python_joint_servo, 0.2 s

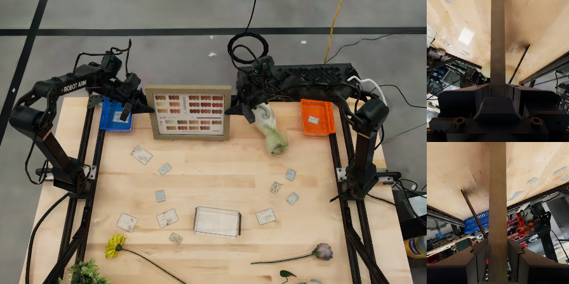R joints -46 113 69 -1 -49 -11, 250 -43 130, -19 86 -48, -92 1 38, 19. L joints 74 101 60 -40 60 56, 255 219 136, -20 -86 -47, 93 0 -38, 19. Camera -275 -10 1047, 40 2 -91, 1 -100 -1
right.servo_j([-0.807, 1.971, 1.207, -0.016, -0.850, -0.192])
right.gripper.move(0.019)
left.servo_j([1.299, 1.771, 1.041, -0.702, 1.052, 0.969])
left.gripper.move(0.019)

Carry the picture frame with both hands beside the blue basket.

right.servo_j([-0.805, 1.972, 1.208, -0.024, -0.845, -0.193])
right.gripper.move(0.036)
left.servo_j([1.300, 1.782, 1.054, -0.722, 1.054, 0.986])
left.gripper.move(0.060)
